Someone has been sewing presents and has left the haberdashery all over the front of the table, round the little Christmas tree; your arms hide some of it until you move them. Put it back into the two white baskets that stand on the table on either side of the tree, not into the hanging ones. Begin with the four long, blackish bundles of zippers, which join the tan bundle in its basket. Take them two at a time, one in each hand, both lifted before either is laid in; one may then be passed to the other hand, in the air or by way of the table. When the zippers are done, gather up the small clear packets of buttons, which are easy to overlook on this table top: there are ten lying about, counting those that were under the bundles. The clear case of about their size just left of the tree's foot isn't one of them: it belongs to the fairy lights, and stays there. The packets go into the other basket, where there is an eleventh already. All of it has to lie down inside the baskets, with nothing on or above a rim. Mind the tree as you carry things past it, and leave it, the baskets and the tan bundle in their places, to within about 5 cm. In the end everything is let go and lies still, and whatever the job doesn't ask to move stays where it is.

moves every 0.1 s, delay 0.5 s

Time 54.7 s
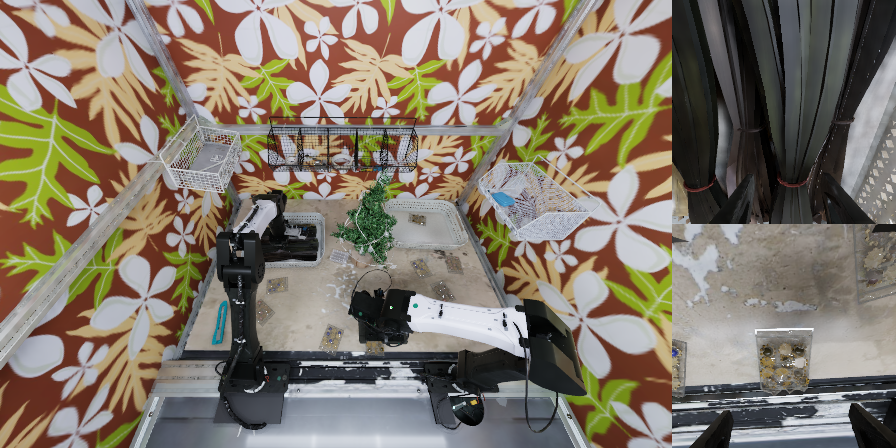C551 R530683284500600499600500498085 L443689374499600504503504400044

L502475500
L505460496500500499530
L509449492501500500530
L510453488500500500515
L516456479
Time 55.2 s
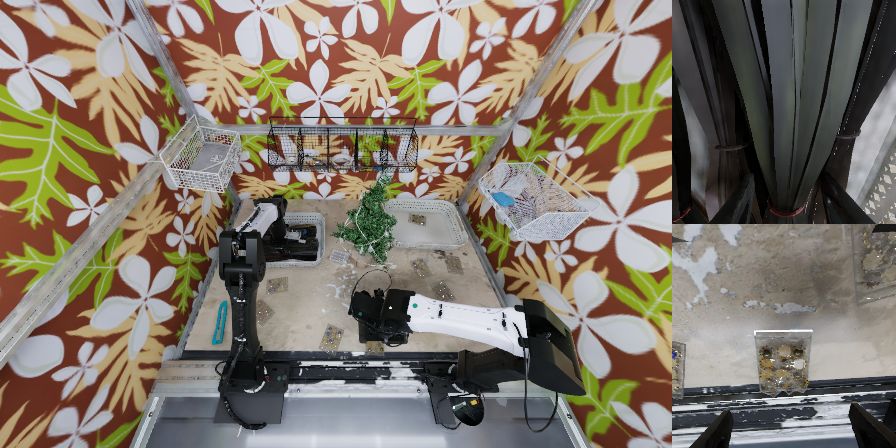C551 R530684285500600500600500498085 L442694372499600499504499400044

L522456475
L529458470503499500500
L531463467503498500500
L530473467503497500500
L528482466502496500500
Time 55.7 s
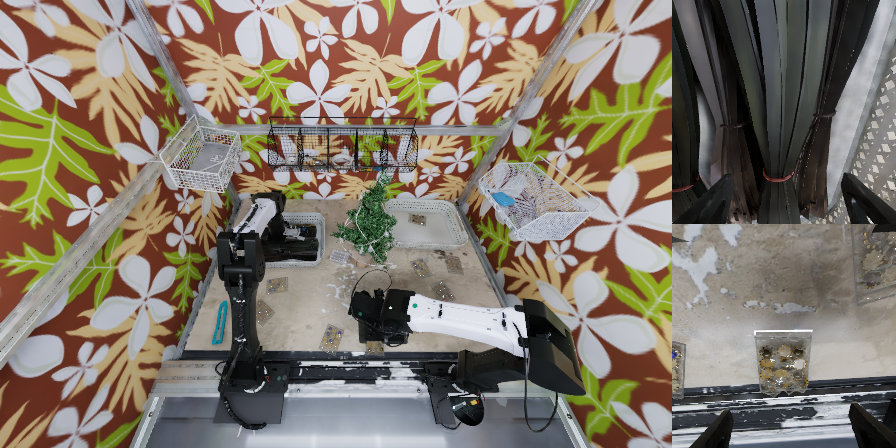C551 R530684285500600500600500498085 L442687370499600496505496400074

L521487466503496499500
L514489467505495499500
L502486468506495499500
L494481471507495499500
L486480475507495499500
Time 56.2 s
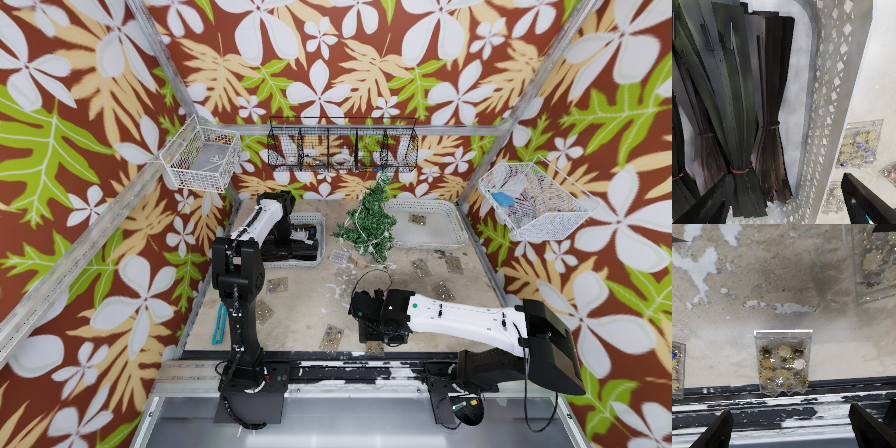C551 R530684285500600500600500498085 L452679358498600496505496400074

L481483476506495499500
L484487485505496499500
L484494489505497499500
L487499492505498499500
L486502490504498499500
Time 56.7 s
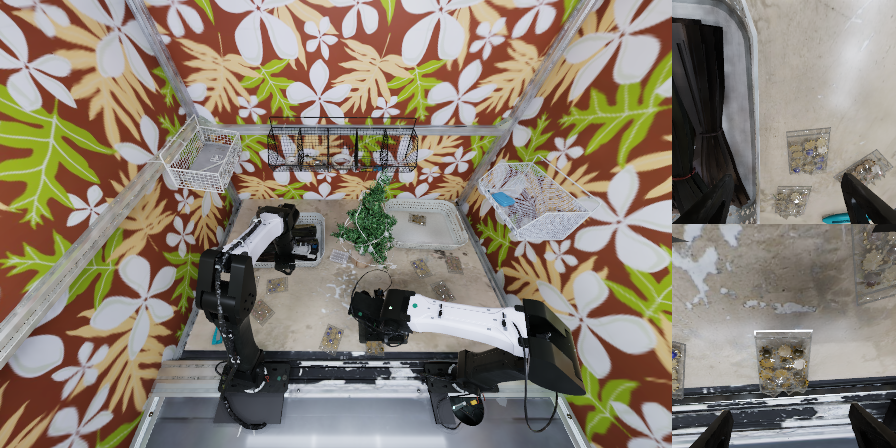C551 R530684285500600500600500498085 L454678342498600494509494401074

L490497496505499499500
L493496500506500499500
L494496502506501499500
L494497500505500499500
L494497501505500499500
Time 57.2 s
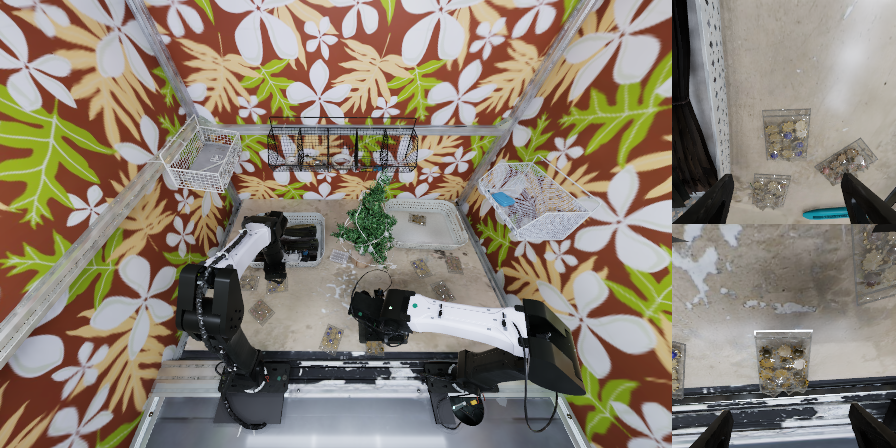C551 R530684285500600500600500498085 L447679335498600495515495401074

L495496501505500499500
L495495501505501500500
L495495501505501500500
L496494502505501500500
L498492502504501500500
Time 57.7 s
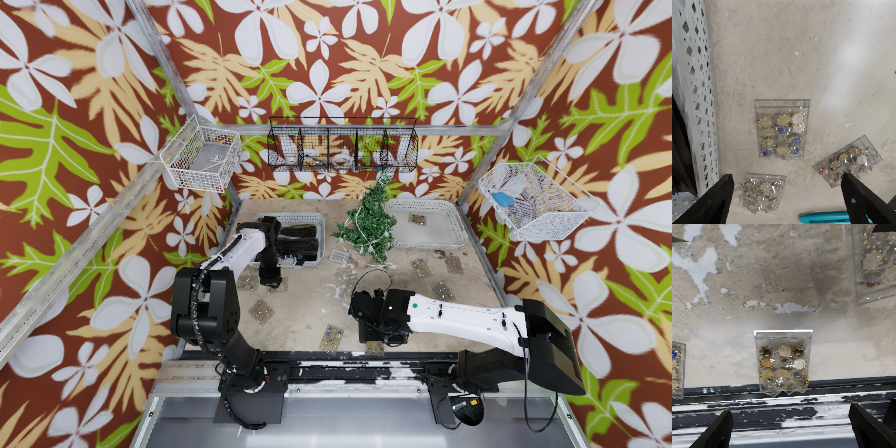C551 R530684285500600500600500498085 L443682333499600495517495402074

L499491503504501500500
L500490502504501500500
L500490502504501500500
L500490502504500500500
L500491502503500500500
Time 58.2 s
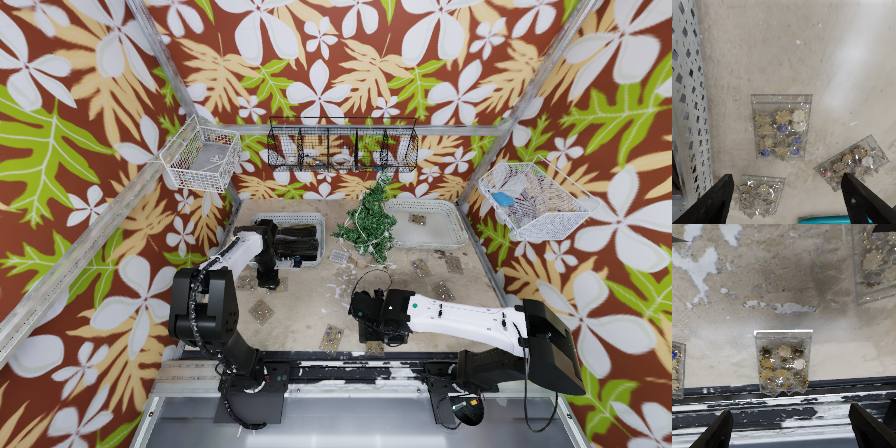C551 R530684285500600500600500498085 L441684332499600496518496402074

L500494501
L500498500
hold
hold
R499507500 L499511500
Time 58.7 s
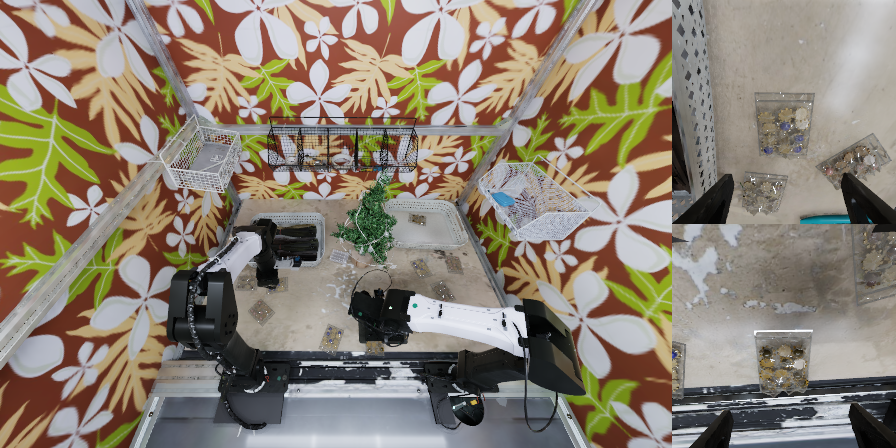C551 R530684285500600500600500498085 L441683333499600498517498402074

R497515501 L499523500
R497523501 L498534500
R499529500 L498540501
R501530499 L498539504
R501529499 L499536505
R500526499 L500528505
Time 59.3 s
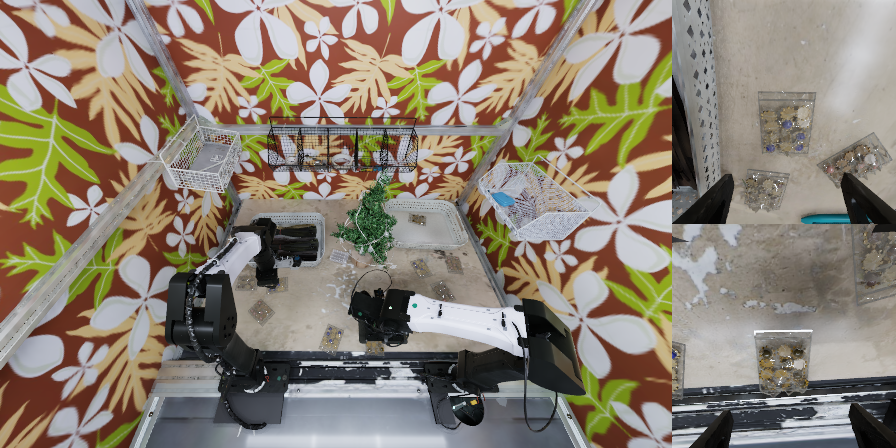C551 R530684285500600500600500498085 L441683333499600499517499402074

R501524499 L500523505
R502520499 L500520503
R503517499 L500520501
R504516499 L499521499
R505516498 L499521498
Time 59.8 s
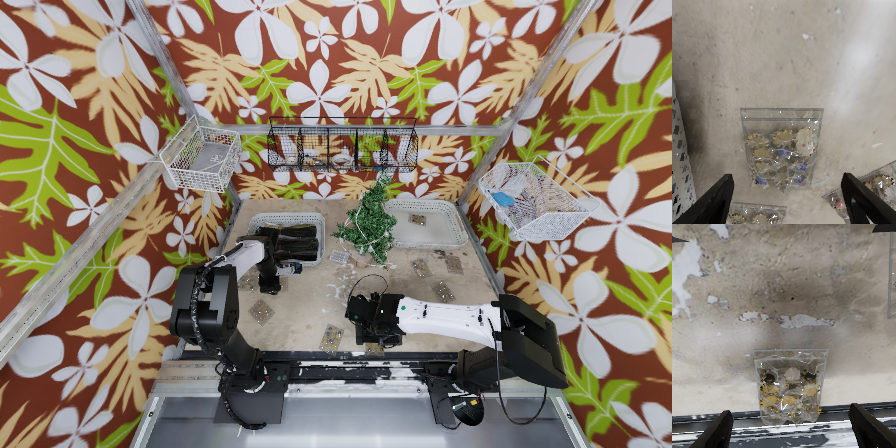C551 R529693285501600500600499498085 L440694332499600499517499402074

R505512498499500498460 L499518499499500500461
R506511498499500498460 L500514500499500500461
R505511498499500499468 L499514501500500500479
R504510497499500499483 L499514502500500500483
R504510498499500499484 L499514502500500500483
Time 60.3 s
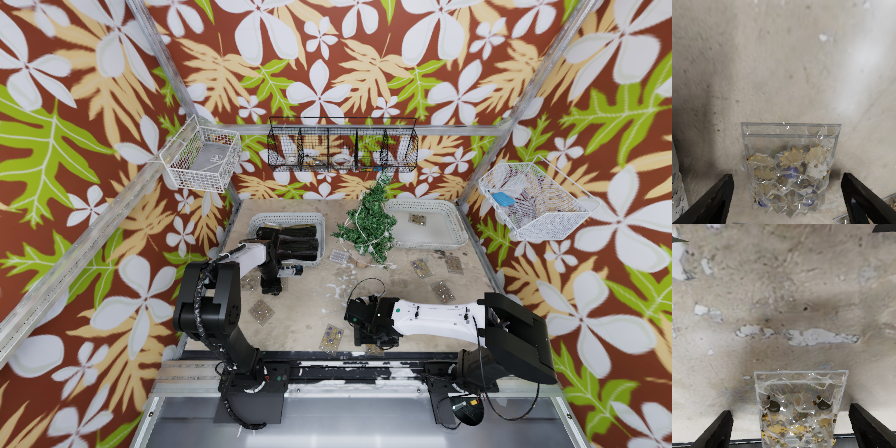C551 R528699285500600500600500498085 L440699333499600500517500402074

R504509498499500499484 L499514502500500500483
R505499498 L499504502
R505488498 L499495502
R509474506 L503479501
R512460515 L506464501
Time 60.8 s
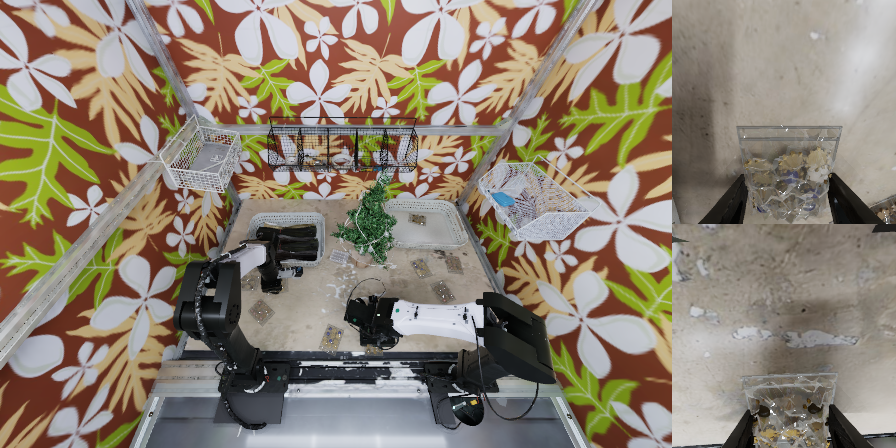C551 R528699286500600500600500498052 L440699332499600499517499401052

R517456523 L515453499
R524459527 L522451494
R523476515498498498490 L523465489
R518488503497497497490 L516479488496498501490
R512495496498497498490 L509488490496497501490
R507495496 L507490494497497501490
R505495497 L507489497
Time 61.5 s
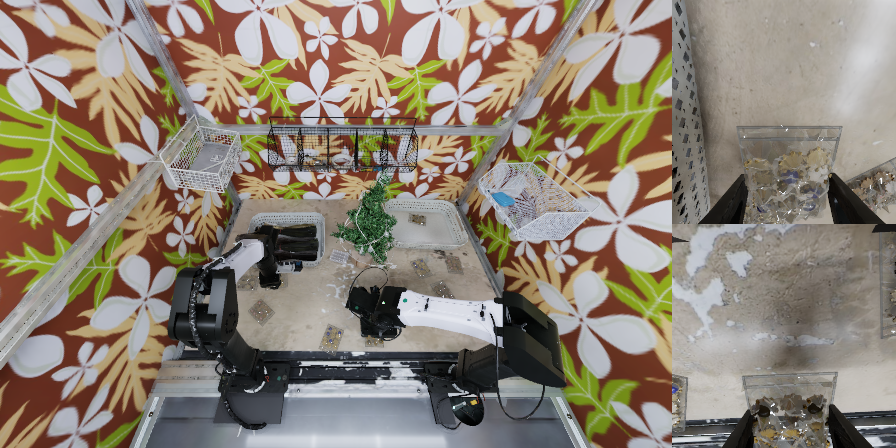C551 R528689292498600502600502496052 L442689333500600502517502401052

R505495498 L508488500
R504496498 L507488500
R503498498 L507489500
R502500498 L505492501
R501502499 L503494501
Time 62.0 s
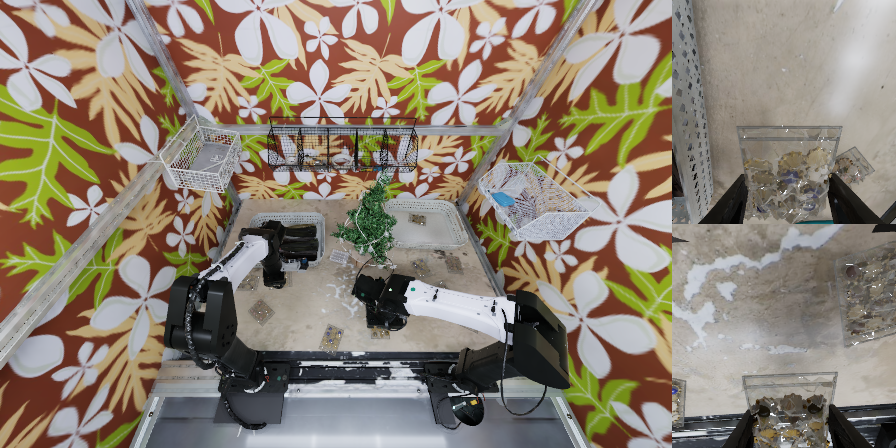C551 R532685295501600500600499497052 L447682330499600499517499401052

R501502499 L502495502
R501502499 L502495503
R501502500 L503496503
L503496504
L502496503
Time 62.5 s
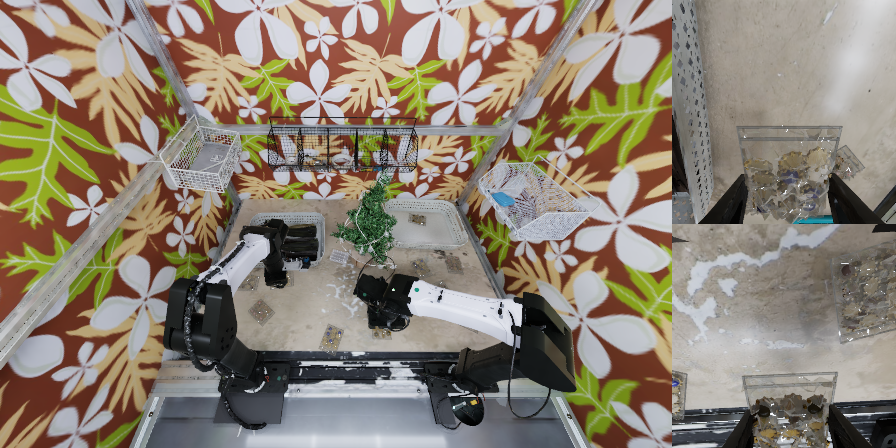C551 R533684294500600501600500499052 L449679329499600499517499401052

L501498502
hold
hold
hold
hold
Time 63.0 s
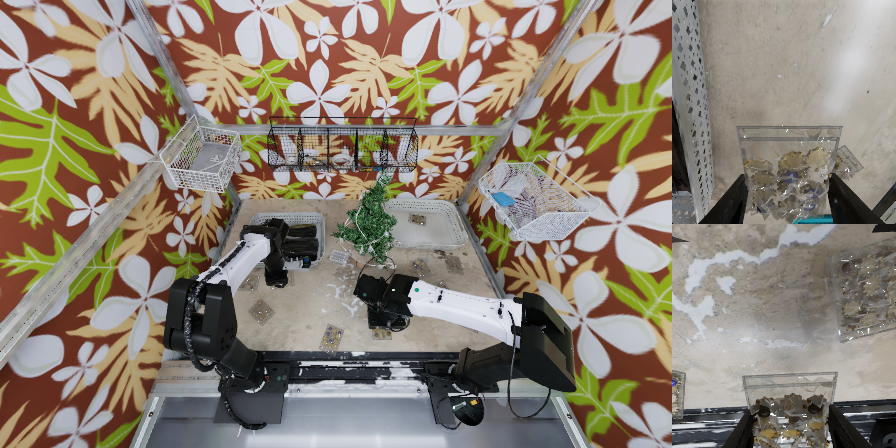C551 R533684294500600500600500499052 L450678329499600499518499402052

hold
R513494504500502500490 L513502494500503500490
R526488507500505500490 L527504489500506500490
R533483508500506500490 L534505485500507499490
R535480512500505499490 L536509482499507500490
R535482515499503499490 L535511481499505500490
R534485517499502498490 L535512482499505500490
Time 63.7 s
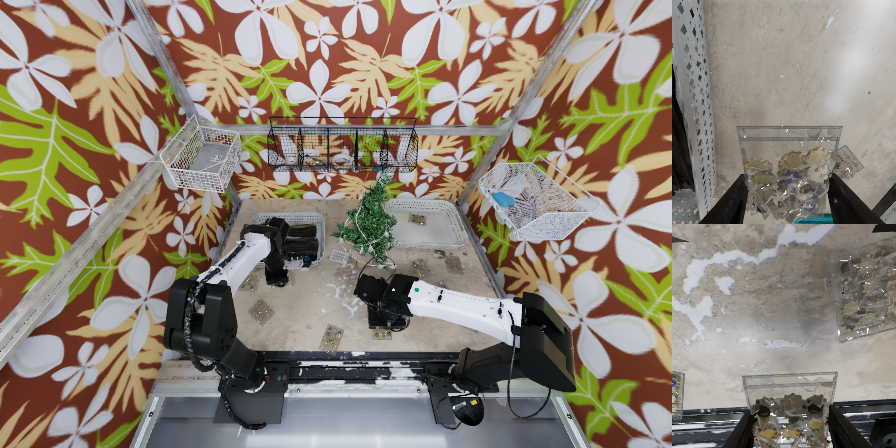C551 R534684294500600500600500498052 L450678330499600500518500402052

R531487523 L535512483499505500490
R526488528500498500490 L535512483499505500490
R522488533 L535513484499504500490
R520490535501497500490 L536515483498505500490
R520493536500496500490 L536517484498505501490
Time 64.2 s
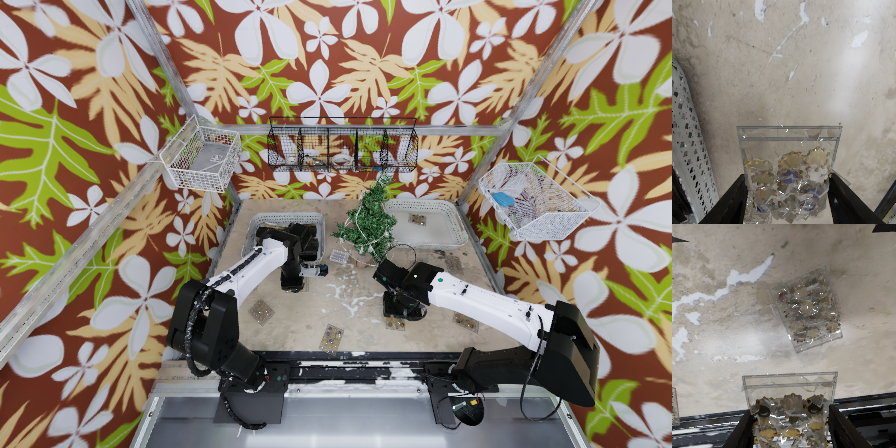C551 R546679300499600500599501487052 L465678324499600500505501400052

R520494535499496499490 L536517485498505501490
R518495538499496500490 L538515486499505501490
R515496540500496500490 L540513488499505500490
R514497539500497500490 L539512488500505500490
R511499540 L540514489500505500490
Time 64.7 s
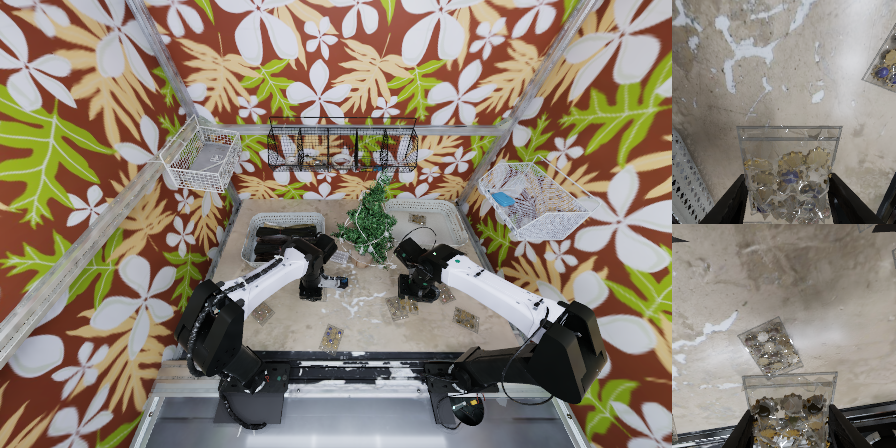C551 R558676312500600501598501482052 L480680317500600502493502400052

R508500542500498500490 L540515489499505500490
R506501542 L540515491499505500490
R506502543500499500490 L540518493500505500490
R506502543 L540520493499506500490
R506501543500500500490 L540521493499506500490
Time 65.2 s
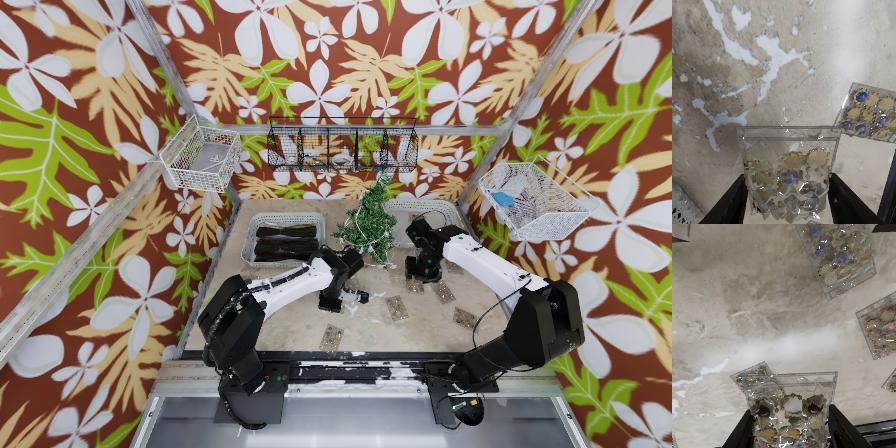C551 R566675328500600500598500482052 L496683309499600500482500402052

R507502542 L536526494499506501490
R508502541499501500490 L531530494499505501490
R509502540 L527533494499504501490
R509502539498501500490 L518533497
R508502538 L510531500
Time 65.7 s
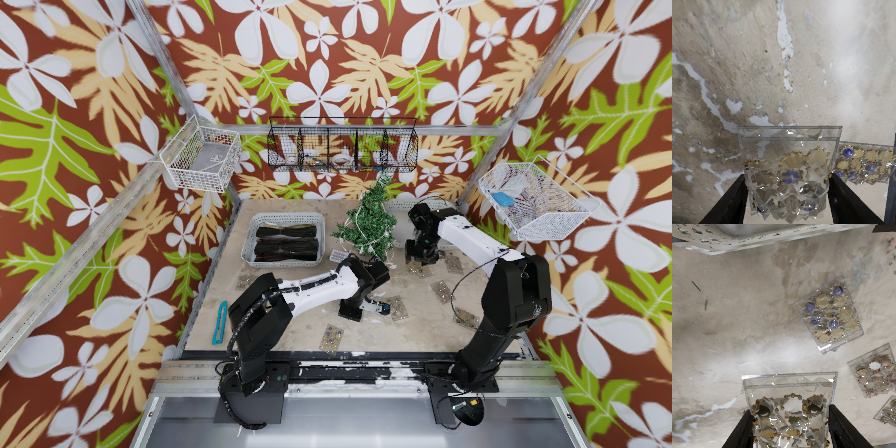C551 R570676346500600501598501481052 L512686304499600501472500404052

R508501537500501500490 L505523502500500499519
R508501536502501500490 L502518502500500500519
R508503535505501500490 L498517500499500502514
R508506538508501501490 L495517498498500503500
R506517535508501501490 L493504498498499503500
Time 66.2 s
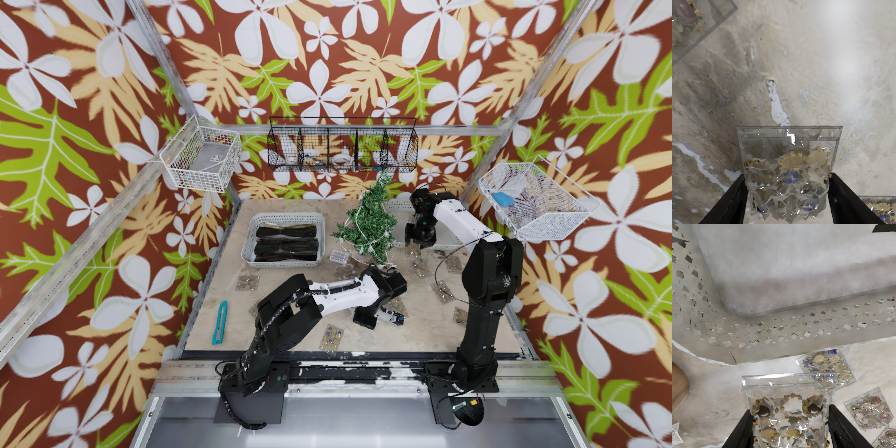C551 R574677364499600503598501478052 L522695301498600500466500406052

R505526536509502501490 L492491498498497503500
R501536533507502501490 L482485499498489503500
R498542530505502501490 L475480501499481502500
R496547521501502500490 L470480502500476500500
R496549514498502500490 L465484503500472500500
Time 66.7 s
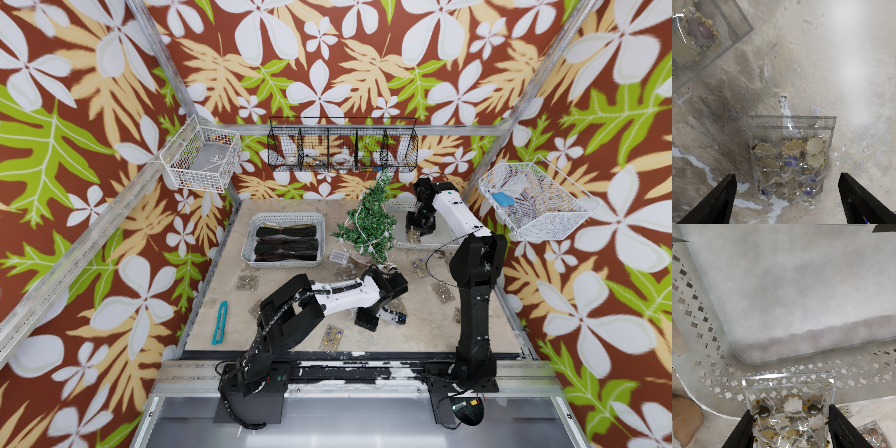C551 R577677379499600509597503476052 L525696302501600502466502406070

R496542509 L463490503499471501500
R496535506498501500490 L465495502499470501500
R497523506499501500519 L466497501499470501500
R497515506500501500519 L467496502500470500500
R497510505500501500515 L468495503500470499516
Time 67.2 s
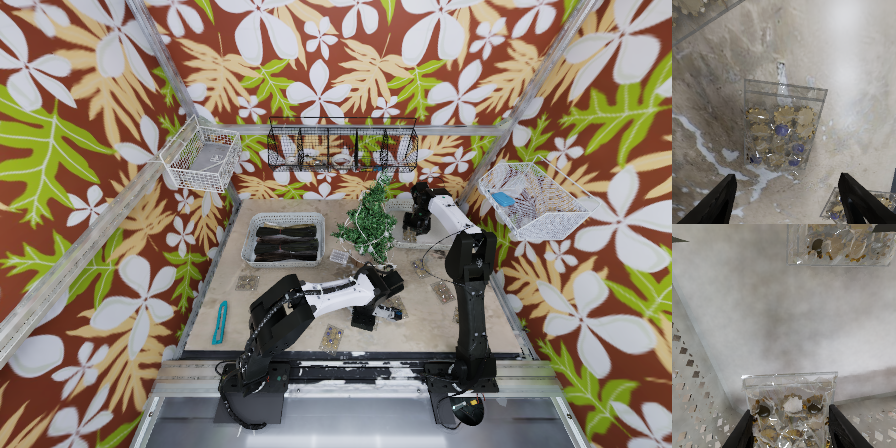C551 R578689387498599514597505474052 L518691302499600501481501402070

R497507506 L469496504501470499516
R496493506503501501500 L470497503501470499509
R496479506505501501500 L471498503501471499500
R501466500504500501516 L473498503501473499500
R504453494504500500516 L476498504501476499500
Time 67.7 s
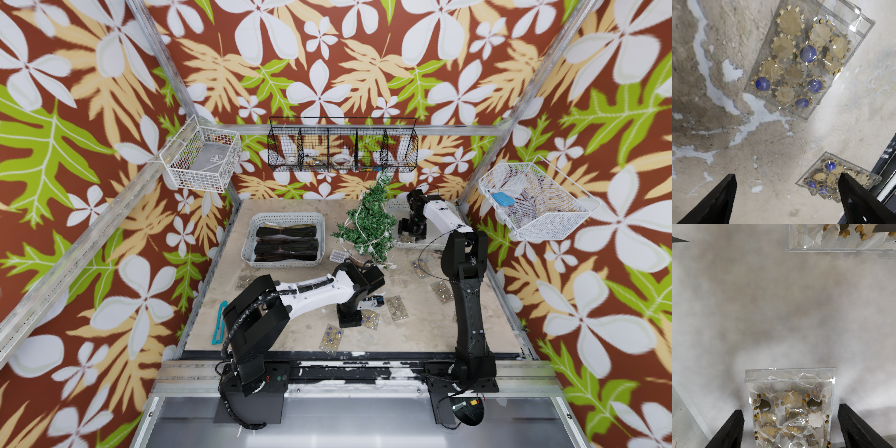C551 R578698387499599510596504474069 L505689302497600500516500401073

R508442490504499500509 L478499503501478499500
R507437482502499500500 L478499502500478499500
R506442473498498500500 L476500502500477499500
R503455472496498499500 L479499502500480499500
R497465465494498499500 L477499501500479499500
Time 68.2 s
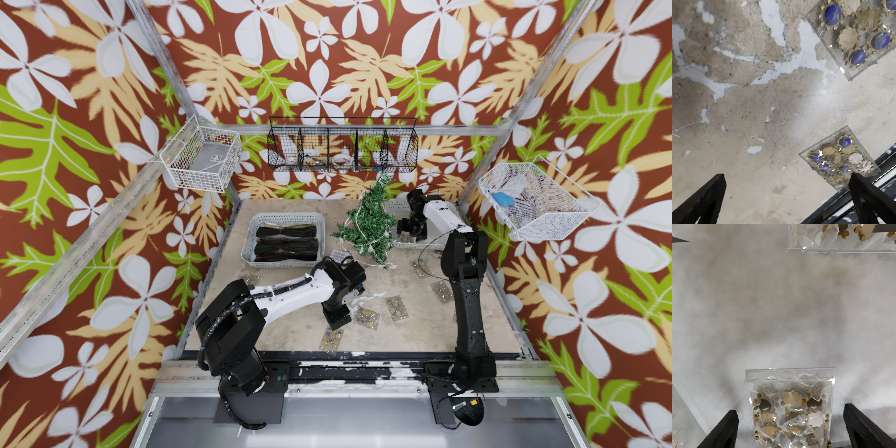C551 R578697387499600509596504474081 L494687303498600500549501413085

R493470461492498499500 L474499501500476500500
R489473454493499500500 L469500500500473500500
R487475452494500500500 L468500500499472500500
R483479450497500500500 L467500499499472500500
R481480454 L467499499499472500500
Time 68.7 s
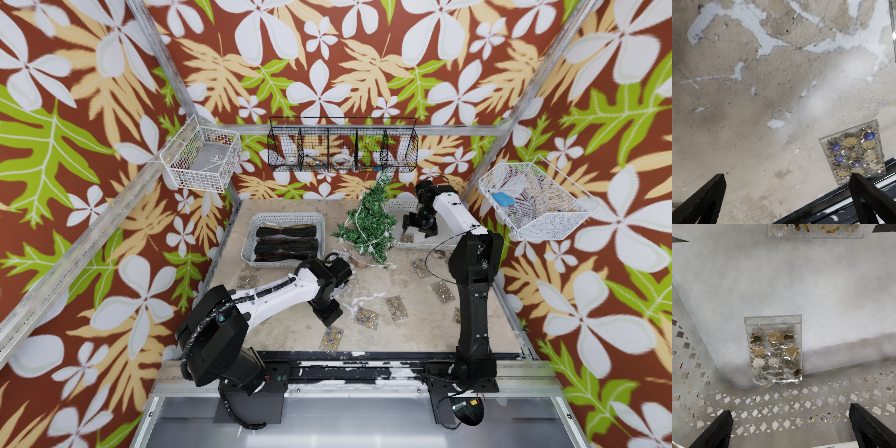C551 R580682380499600507596503474085 L486686304498600500570501429085

R482483457 L467500497499472500500
R483484462504501500500 L468500497498472500500
R485486464504502501500 L468501496498472501500
R486488462504502501500 L468501496498472501500
R488490461504502501500 L468501495498472500500
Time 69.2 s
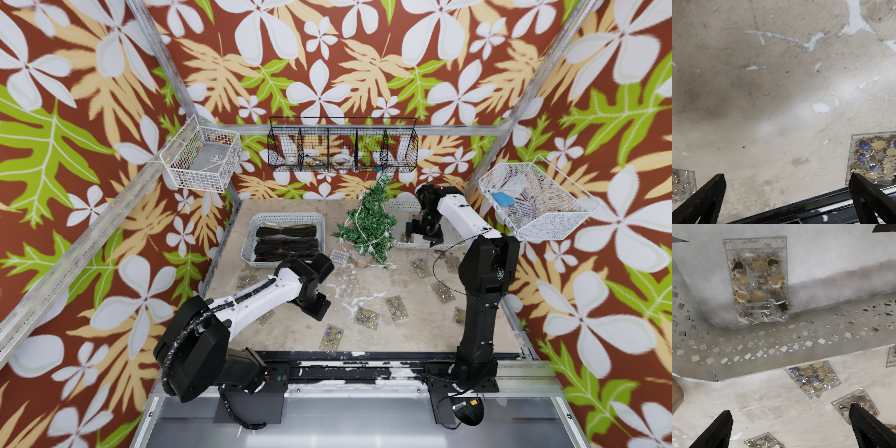C551 R578676363500600497597499474085 L475685306499600501590501456085

R488490460504502501500 L468500496498472500500
R487490460504503501500 L468500496498472500500
R487491460503503501500 L469501495497473500500
R484494460503503501500 L469502494497473500500
R481496461502503501500 L469502494497473500500
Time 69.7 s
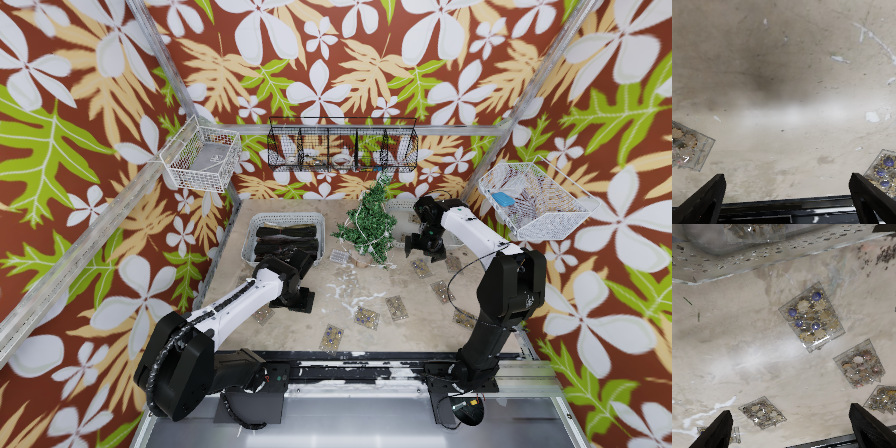C551 R573672345501600496597498474085 L463684307499600501600501490085

R475499463502504501500 L470501494498473500500
R472501466502505501500 L470501494498473500500
R469504469502506501500 L471501494498473500500
R467505471502507501500 L471502494498473500500
R466506473502508501500 L471502495498474499500
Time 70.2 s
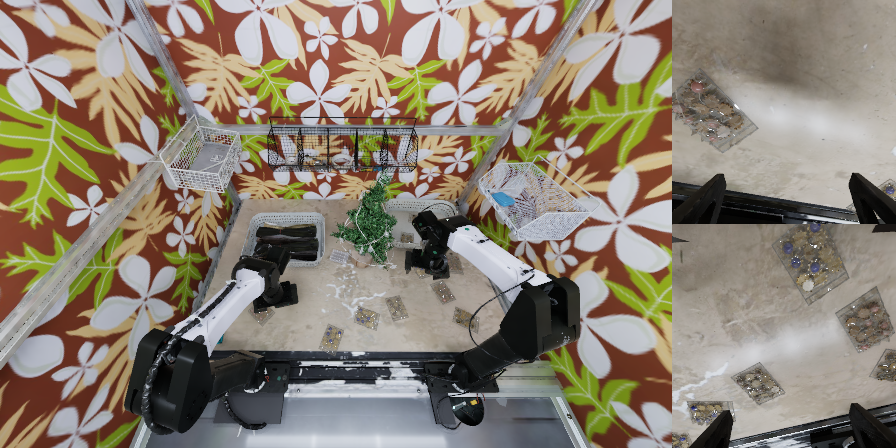C551 R569670327501600497596499473085 L450683309499600501596501527085

R466506473502508501500 L471501495498474499500
R467506474502509501500 L481501496498482499500
R467506474502509501500 L491501496498490499500
R467507474502509501500 L498501497498496499500
R467508474501509501500 L500501498
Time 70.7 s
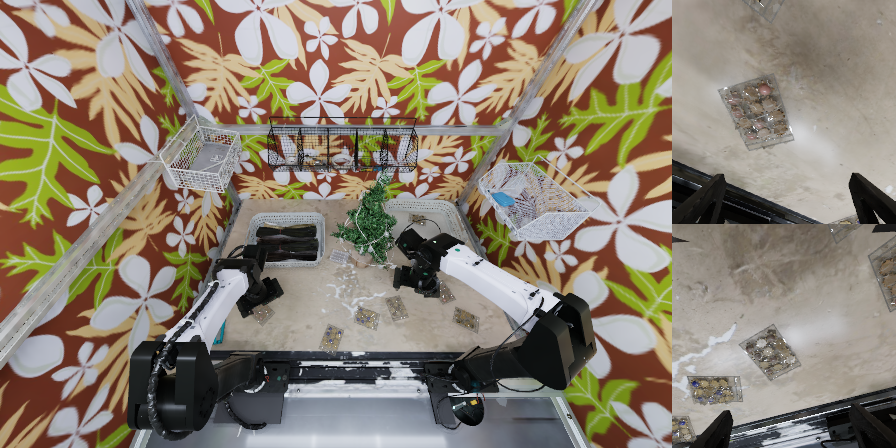C551 R557672314501600498596498472085 L438682309499600501580500560085

R466510475501509500500 L500501498
R465512476500509499500
R463511479500508499500
R460508483501507500500
R456503487502505502500
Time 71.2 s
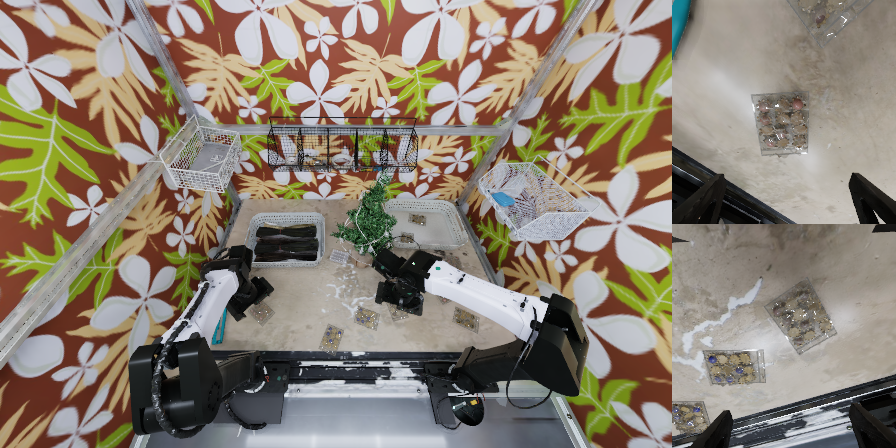C551 R543675303500600499595500468085 L432682309500600500568500573085

R455502489502504502500
R455502489501503501500
R455503489501503501500
R456503488
R458503488501501500500
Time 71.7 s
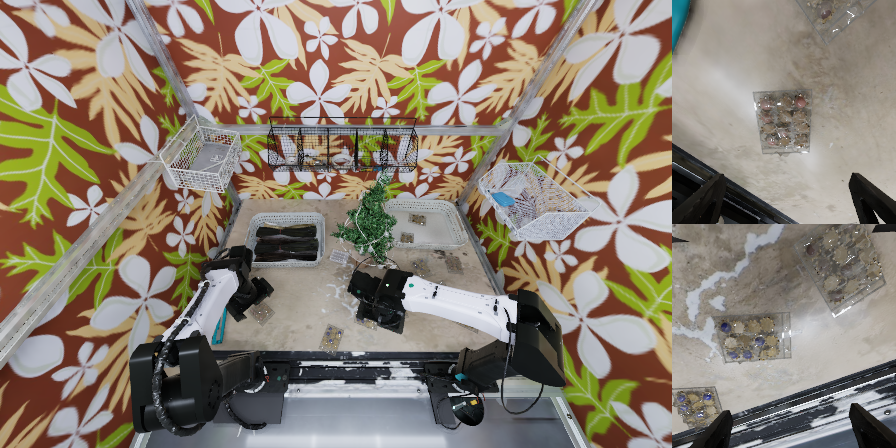C551 R529680294502600499593498464085 L432683308500600498567501574085

R471501491
R476501492
R480501492
R478501491
R485502491
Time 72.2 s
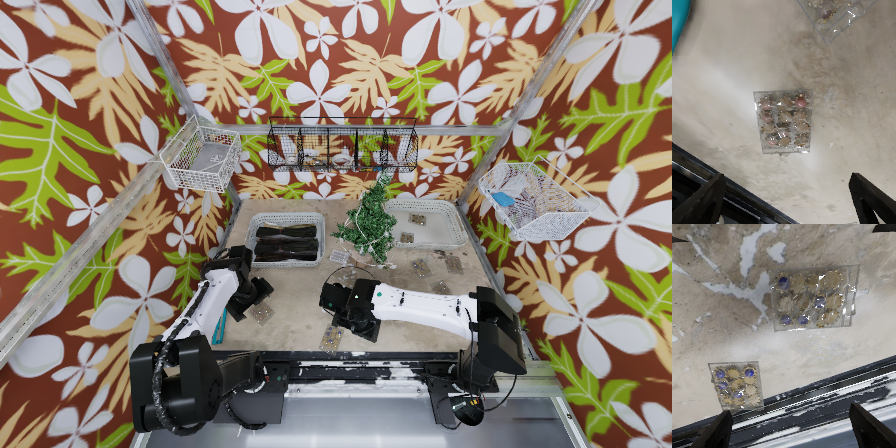C551 R510682290500600500593500464085 L432683308500600498567501574085

R490502492
R492502493500500497500
R490501494
R492502493
R493502493
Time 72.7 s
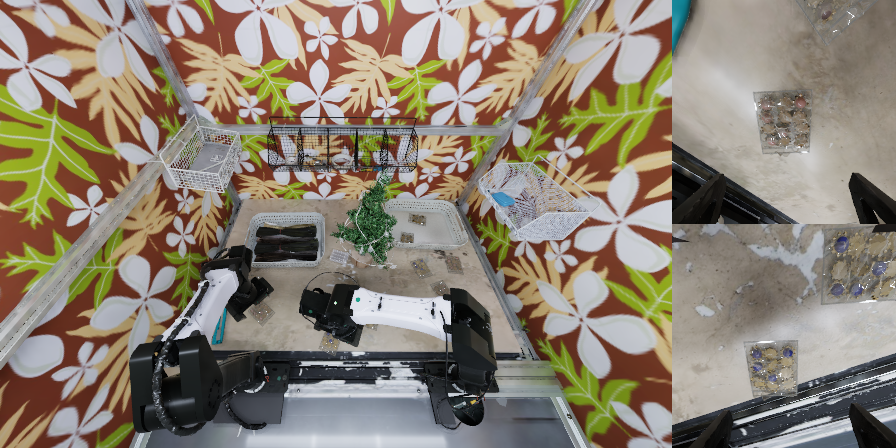C551 R498683287498600500593502463085 L432683308500600498567501574085

R494502493500500497500
R493501494
R494501494
R497501494
R501502494500499497500
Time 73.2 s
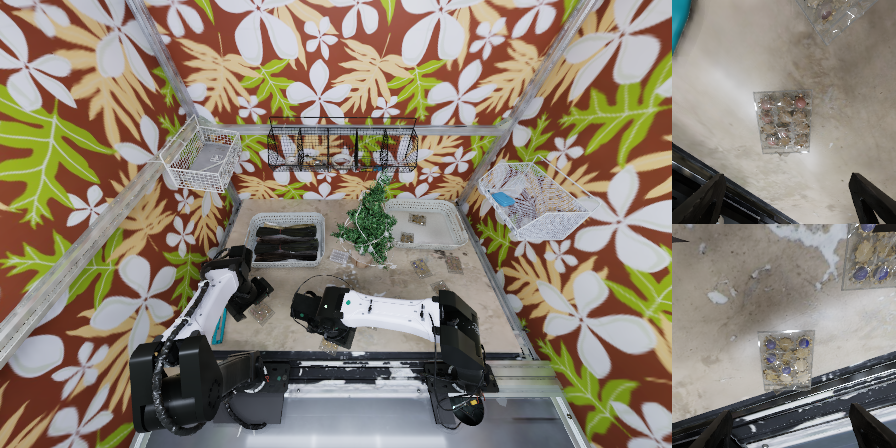C551 R494683286498600500593502463085 L432683308500600498567501574085

R502502495500499497500
R502501495
R502501495
R502501495
R501501496
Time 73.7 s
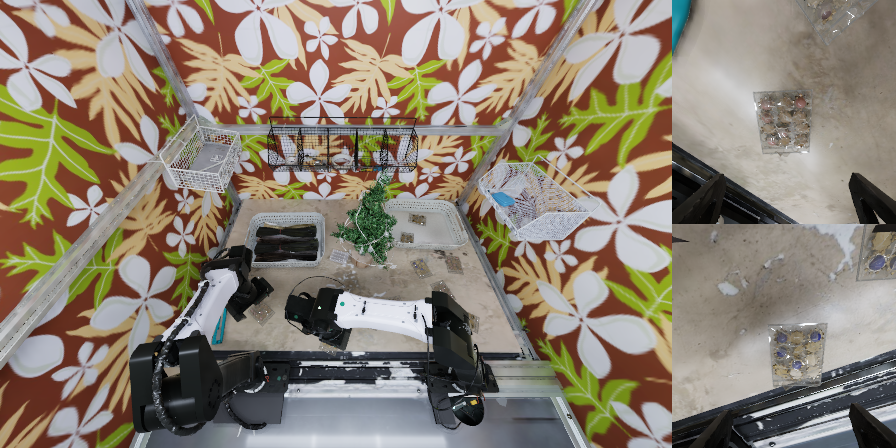C551 R491684286498600500593502463085 L432683308500600498567501574085

R501501498
hold
hold
hold
hold
hold
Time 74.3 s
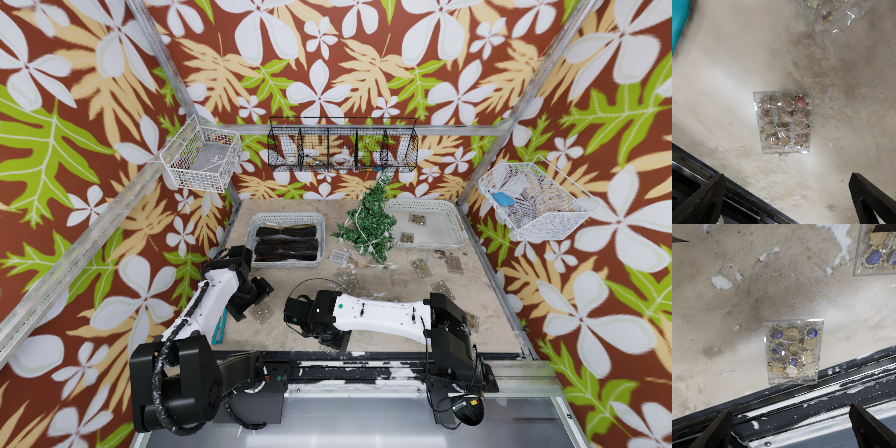C551 R491684284500600499593499464085 L432683308500600498567501574085

hold
R502511503501503500500 L499508500500499500500
R505522505500505500500 L498516501500498500500
R506533506500506500500 L498524500500497500500
R506538506500506500500 L499530498500496500500
R500534506500505502500 L500531498500496500500
R498531507501504503500 L499529500501497501500
R498524507501503503500 L499527501502498501500
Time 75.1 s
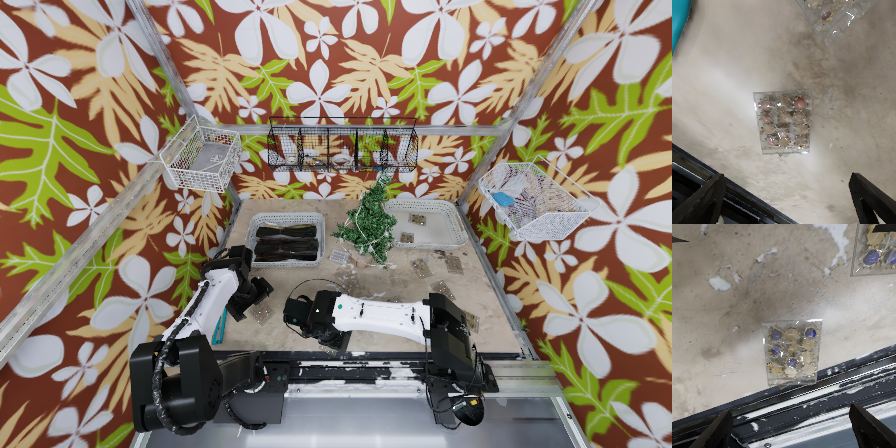C551 R491685284501600500593499463085 L432683309500600499567501574085

R499519506500502502500 L499525500
R499515506 L499521500
R500515505 L499518500
R503516504 L499517499
R504519504 L500517497
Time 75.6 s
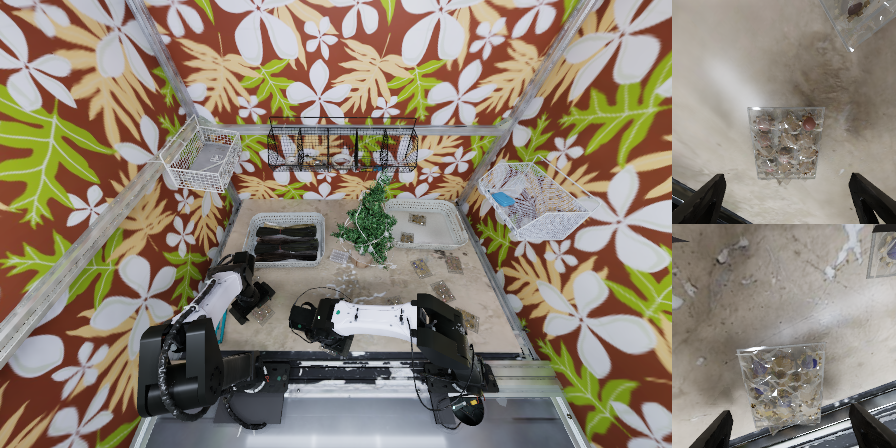C551 R493697284503600500591498460085 L431693308501600497564502577085

R505519504500501500460 L500513496499499500460
R505519504500502499460 L500509496499499500460
R506518503499502499467 L500509494499499500468
R505518504499501499483 L500509493498499500483
R505518504499501499484 L500509493498500500483
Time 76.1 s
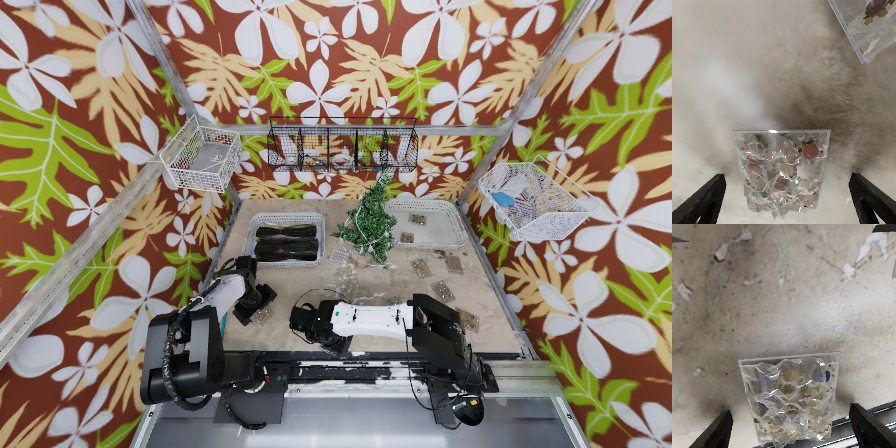C551 R492699284501600500591499459085 L431699309500600499564500577085

R505518504499501499484 L500509492498500500483
R505507504 L501498492
R505495504 L501487492
R511479510 L510472493
R515464517 L518459496
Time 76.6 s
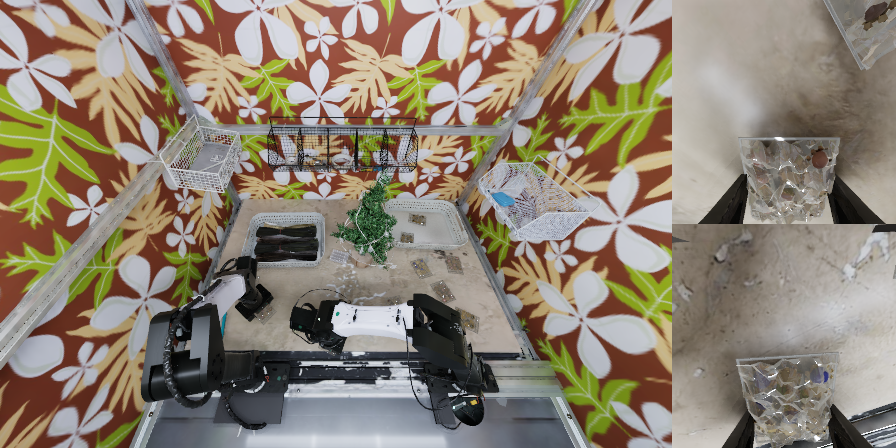C551 R492699284501600500591500459052 L431699310500600500564499577052

R520456526 L528458497
R524451530 L534464492
R518460521500499503490 L524480486495497501490
R512473510500498502490 L511491486495496501490
R506485502500497502490 L502498489497496501490
R503489500500497502490 L499498493499497501490
R501489500500498502490 L499498496
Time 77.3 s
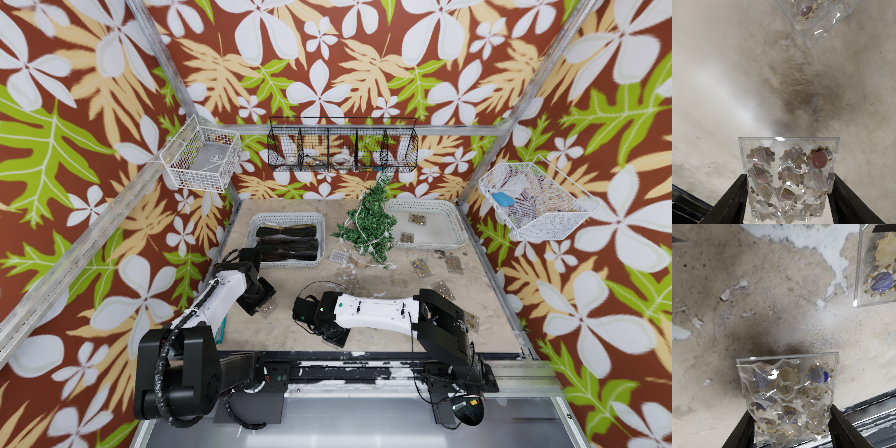C551 R496694289503600500590497457052 L437687312501600503565498576052

R501490500500498502490 L499498496
R501490500500499503490 L500499497
R500491501501499503490 L499500497
R500495500 L499502498
L499502498
